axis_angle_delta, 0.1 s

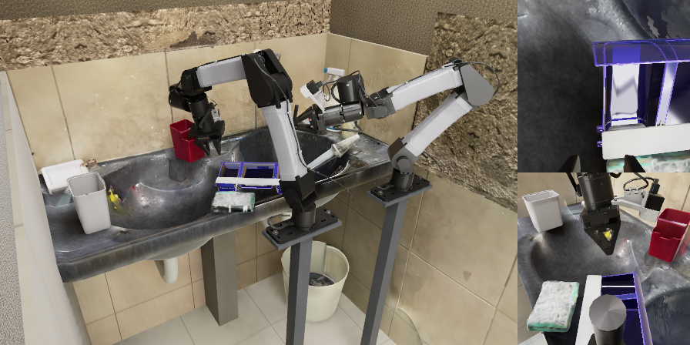R 196 90 217, 55 79 -26, 82 -57 0, 8. L 345 287 119, 8 -25 -97, -63 -77 15, 30. Camera -682 735 663, 75 -45 -49, -51 -86 0

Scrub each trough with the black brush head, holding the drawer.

right position: 0.0 -0.2 -0.1; rotation: -0.95 0.23 0.23 0.7; gripper: 0.0
left position: 0.0 -0.1 -0.3; rotation: -0.60 0.78 0.17 0.4; gripper: 3.0
